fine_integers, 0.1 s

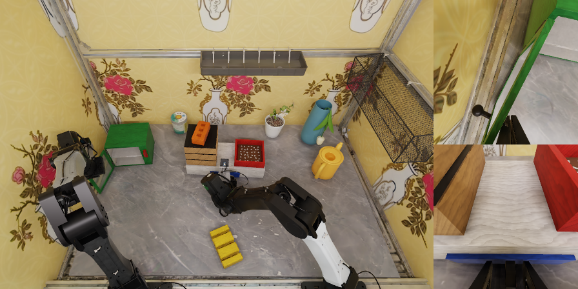R 429 32 25, 86 -5 -50, -6 -100 -1, 32. L 390 523 118, 40 13 -91, 29 -96 0, 0. Camera -130 61 894, 65 0 -76, 0 -100 0
42856,3215,2547,26976,-872,15584,3216,39004,52280,11827,-29727,-4450,-6447,0

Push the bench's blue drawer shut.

41750,3196,3849,26970,-964,15615,3254,38982,51376,13431,-29739,-4366,-6486,0
